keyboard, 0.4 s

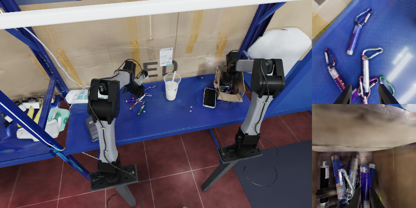R 478 765 779, 36 84 39, 92 -28 -26, 13. L -101 753 677, 27 89 36, 80 0 -59, 41. Camera 815, 0 79 62, 100 1 0

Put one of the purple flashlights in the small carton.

R> x13 L> d6 f8 w6 x1
